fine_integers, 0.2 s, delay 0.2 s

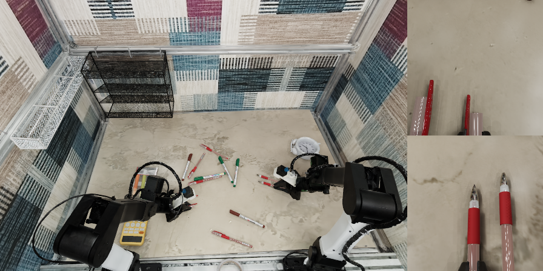R 301 -253 14, 28 69 -66, 93 -38 1, 8. L 228 122 14, 19 -72 -67, -97 -26 0, 13. Camera -113 56 880, 63 -1 -78, -3 -100 -1
30146,-25288,1419,-20837,-14064,-9410,772,22781,12195,1372,19728,-15161,8736,1266

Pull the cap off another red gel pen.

30166,-25446,1967,-20873,-14024,-9292,3072,22675,12241,1932,19749,-15155,8646,3574
